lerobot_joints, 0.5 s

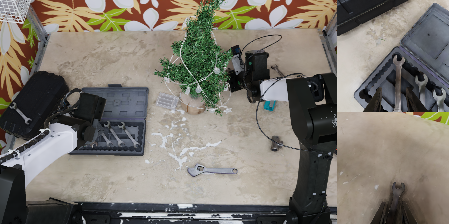R joints 11 122 69 13 -9 -9, 524 -176 17, 71 30 -64, 40 -92 0, 22. L joints -14 76 37 -30 -29 -50, 277 313 56, 43 38 -82, 63 -77 -3, 31. Camera -119 1 853, 50 5 -86, 2 -100 -4
{"right_j1.pos": 10.6, "right_j2.pos": 122.1, "right_j3.pos": 68.9, "right_j4.pos": 13.4, "right_j5.pos": -9.2, "right_j6.pos": -8.7, "right_grip.pos": 25, "left_j1.pos": -14.4, "left_j2.pos": 75.9, "left_j3.pos": 37.0, "left_j4.pos": -29.8, "left_j5.pos": -28.6, "left_j6.pos": -50.1, "left_grip.pos": 35}

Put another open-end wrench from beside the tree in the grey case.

{"right_j1.pos": 10.6, "right_j2.pos": 123.1, "right_j3.pos": 67.4, "right_j4.pos": 12.6, "right_j5.pos": -9.0, "right_j6.pos": -8.9, "right_grip.pos": 0, "left_j1.pos": 8.8, "left_j2.pos": 73.4, "left_j3.pos": 48.8, "left_j4.pos": -32.5, "left_j5.pos": -19.0, "left_j6.pos": -27.4, "left_grip.pos": 44}
